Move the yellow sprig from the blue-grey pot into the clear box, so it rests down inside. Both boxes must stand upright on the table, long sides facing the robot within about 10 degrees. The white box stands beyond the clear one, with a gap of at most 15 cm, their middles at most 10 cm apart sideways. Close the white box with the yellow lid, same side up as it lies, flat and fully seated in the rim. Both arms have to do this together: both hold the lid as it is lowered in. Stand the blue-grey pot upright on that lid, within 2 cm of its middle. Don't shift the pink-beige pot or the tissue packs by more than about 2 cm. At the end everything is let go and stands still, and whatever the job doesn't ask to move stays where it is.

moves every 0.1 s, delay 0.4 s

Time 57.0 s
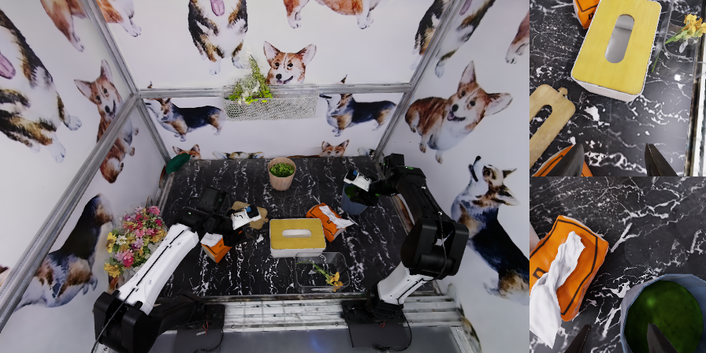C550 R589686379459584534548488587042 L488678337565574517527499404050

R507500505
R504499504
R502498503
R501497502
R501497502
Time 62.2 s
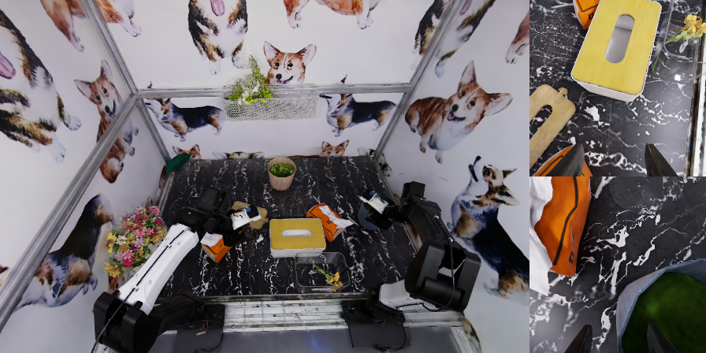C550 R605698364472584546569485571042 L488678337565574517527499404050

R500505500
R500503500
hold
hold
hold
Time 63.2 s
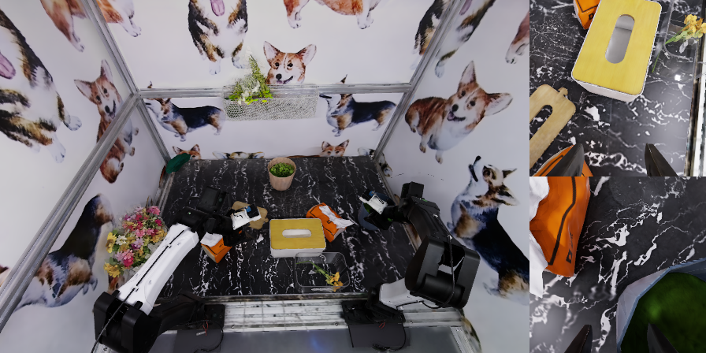C550 R605699365471585545569486571020 L488678337565574517527499404050

hold
R500495500
R500491500
R499478500
R498466500
R491450499
R483439498503500499496
R472431493503500500496
R462426488
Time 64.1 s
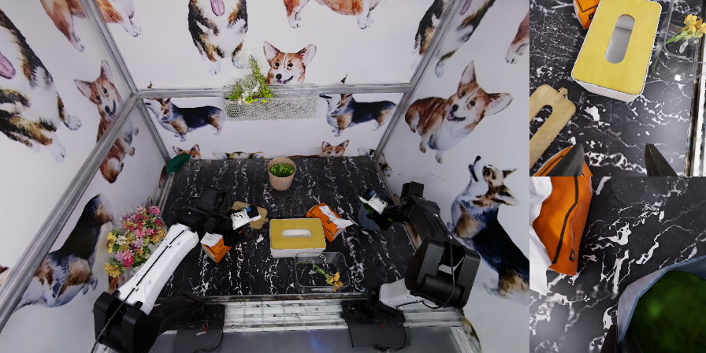C550 R605697364471586542569488571005 L488678337565574517527499404050

R459426485
R460428483
R459436480
R457442479499503501496
R456459477499504500496
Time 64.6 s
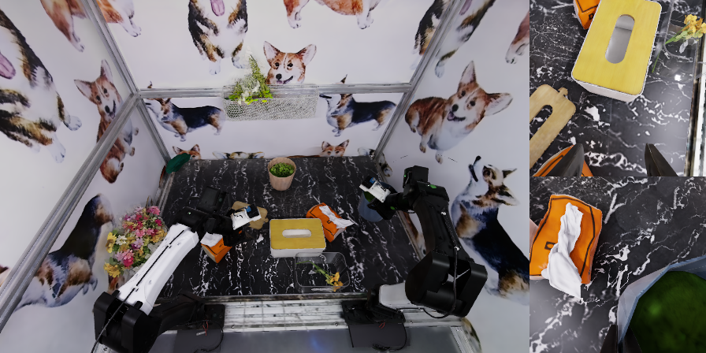C550 R597677364471585544568486572005 L488678337565574517527499404050

R458472478500504500496
R461482480501505500496
R463485483502506500496
R463485486504507500496
R463486488505507501496
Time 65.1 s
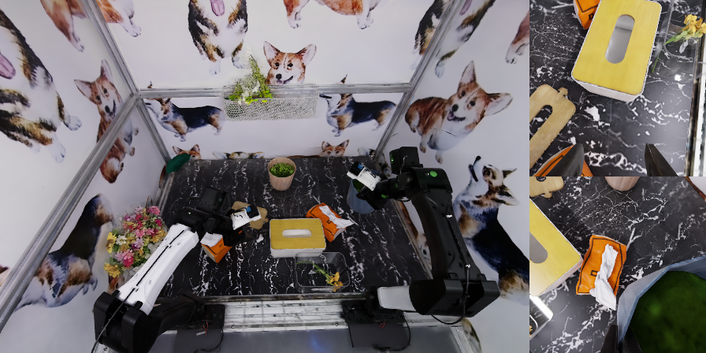C550 R577657358469586542565487575005 L488678337565574517527499404050

R475486494506507501496
R475486496507508502496
R471486497507507502496
R462486494508505502496
R470485499508505503496
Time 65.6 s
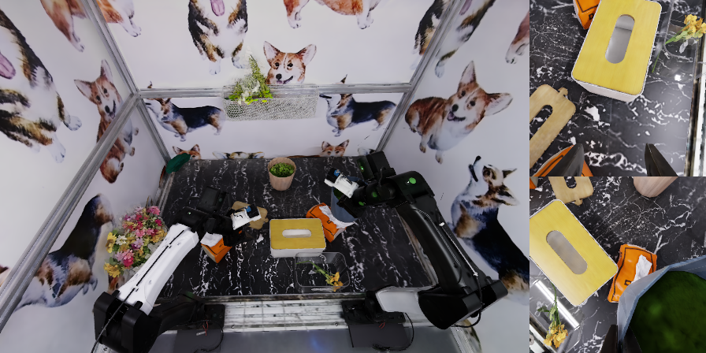C550 R561656351471588538564489576005 L488678337565574517527499404050

R470486502508507503496
R467486503508507504496
R459486500508506504496
R468484502508505505496
R470489504509506506496
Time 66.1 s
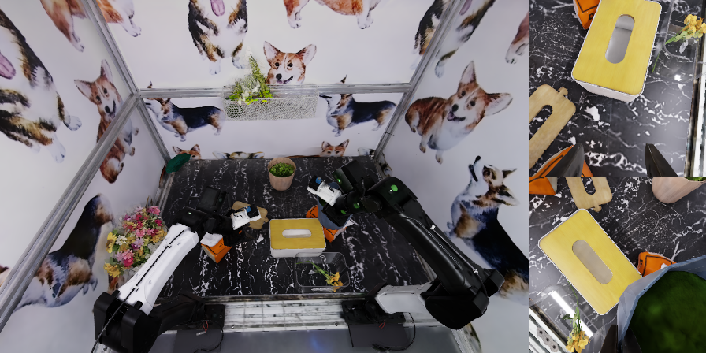C550 R548657345473589537565488575005 L488678337565574517527499404050

R470495503509506506496
R462501499509505505496
R471502501507504504496
R475506504506505504496
R479505506507505504496
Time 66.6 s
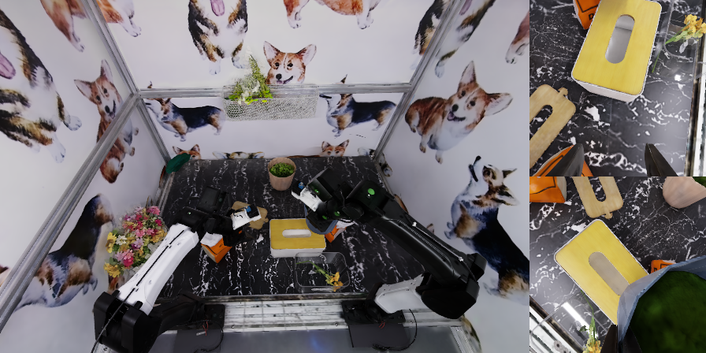C550 R535659341474588539566487574005 L488678337565574517527499404050

R478505504507504504496
R477504503506503505496
R480501504506503505496
R484498506507504505496
R485496505507503504496
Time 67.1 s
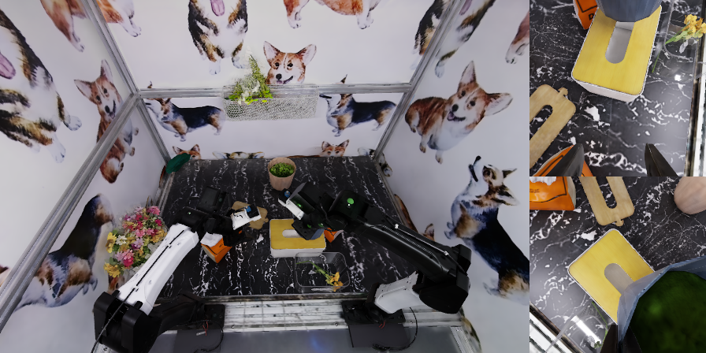C550 R525666338475588539566486574005 L488678337565574517527499404050

R487496505507503504496
R487496505506502504496
R488496505506502504496
R488496505506502503496
R489495504506502503496
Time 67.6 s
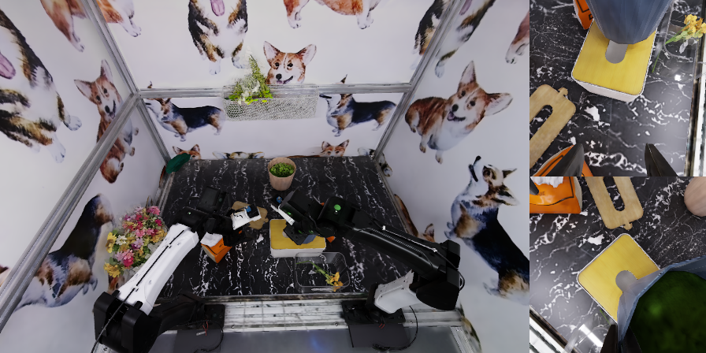C550 R521670337474588540567486573005 L488678337565574517527499404050

R491494505506502503496
R494492505505502503496
R495492506505502503496
R495491506505502503496
R495491505506502503496
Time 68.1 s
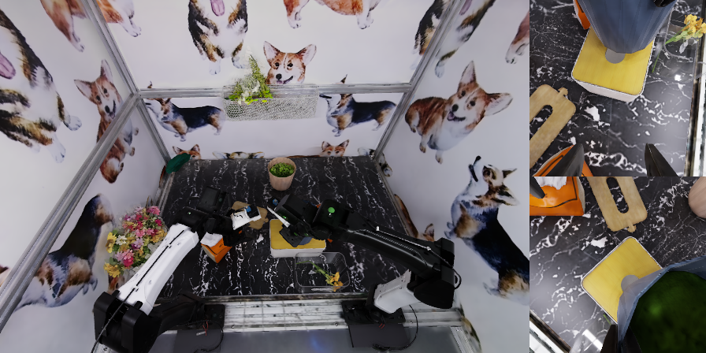C550 R518672337474588541567486573005 L488678337565574517527499404050

R496492505505501503496
R496493503504501503496
R499495502
R500496501
R501497499
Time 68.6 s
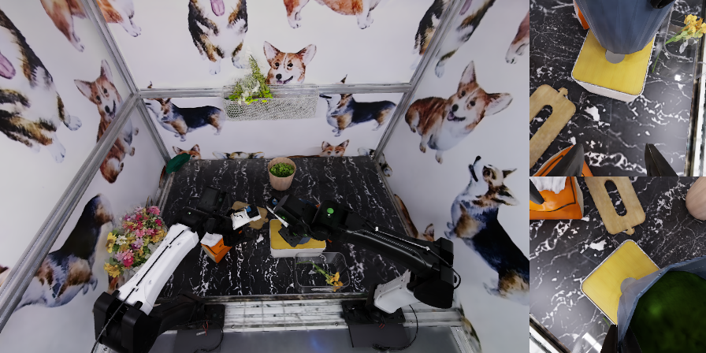C550 R517671338473586543568485572005 L488678337565574517527499404050

R501498499
R501498498
R501498499
R501498499
hold
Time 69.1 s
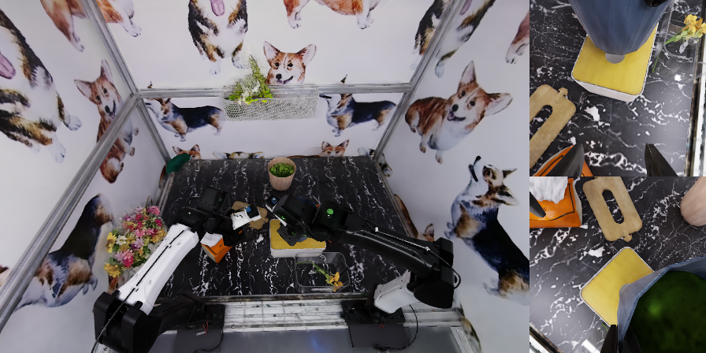C550 R517670339473585545569484571005 L488678337565574517527499404050

hold
hold
hold
hold
R501506500
R501511501
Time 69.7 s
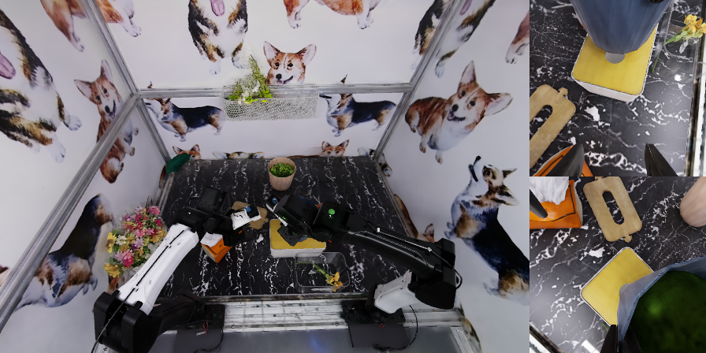C550 R517669338472584546569485571005 L488678337565574517527499404050

R501513501
R499510502
R498505503
R497503503
R498504503
R498506503
R499505503
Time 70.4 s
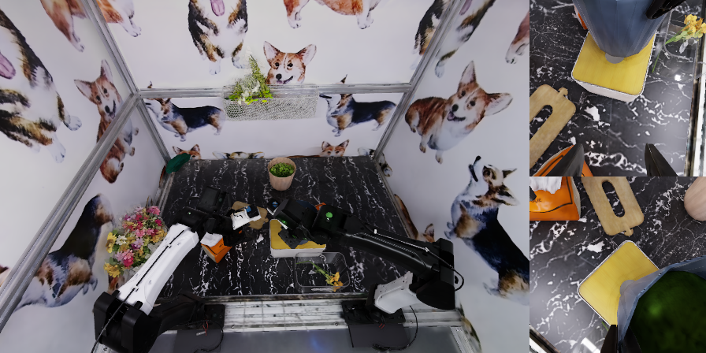C550 R518674338474585545569484571005 L488678337565574517527499404050

R499502503
R499499503
R499499502
hold
hold
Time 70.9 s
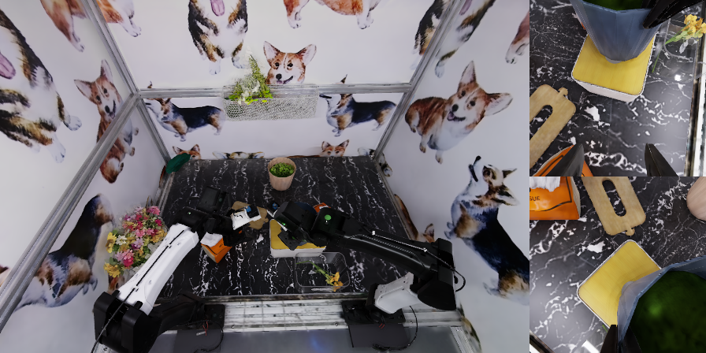C550 R517676338473585545569484571005 L488678337565574517527499404050

R500500501500500500530
R499500501500500500530
R500500500500500500521
R501502500
R501503500
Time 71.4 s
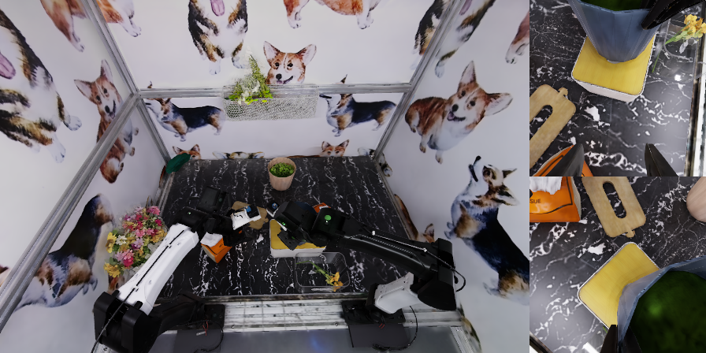C550 R517676338472585546569485571012 L488678337565574517527499404050

R501503500
R501496499
R501490499
R503475498
R504461498
R516460489
R529468480498500496500
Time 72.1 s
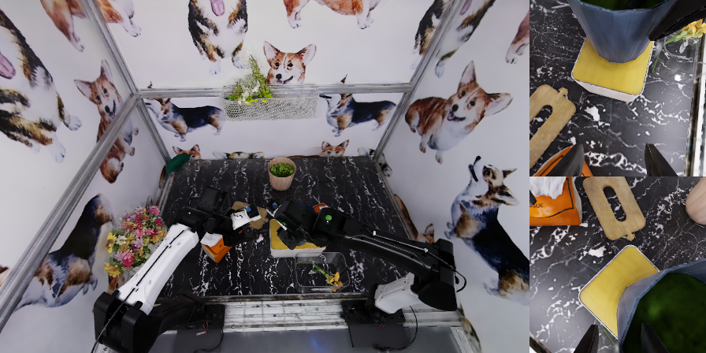C550 R517675338472584546569485571033 L488678337565574517527499404050

R538483474496500494500
R538487474497500495500
R530489477498500497500
R523493480498500497500
R518498484498501497500
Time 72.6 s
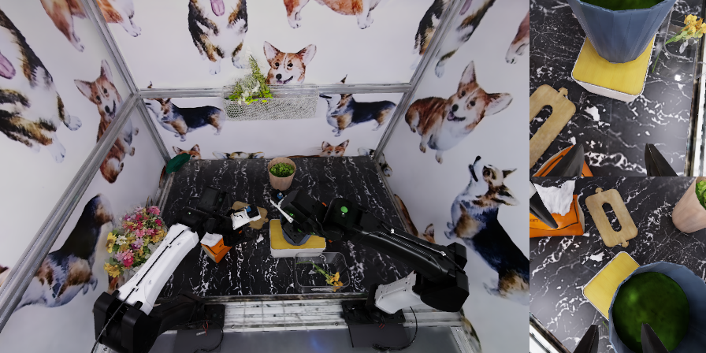C550 R522660336470583547570485570033 L488678337565574517527499404050

R514501488497501497500
R512501489498501497500
R511501490498501498500
R510501490
R510501491
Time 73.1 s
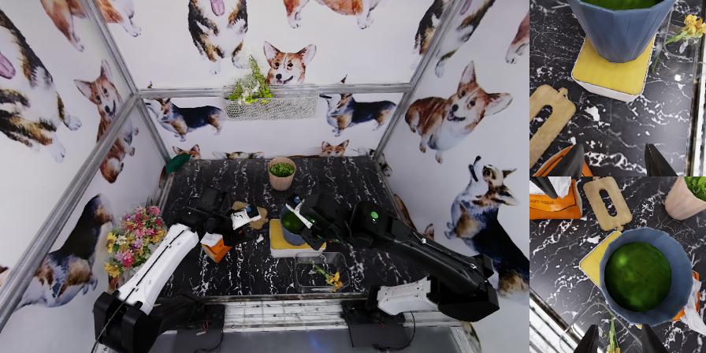C550 R531655330470583547569485571033 L488678337565574517527499404050

R510501491498501498500
R508503492498501497500
R506504493498501497500
R504504495498501498500
R503503496
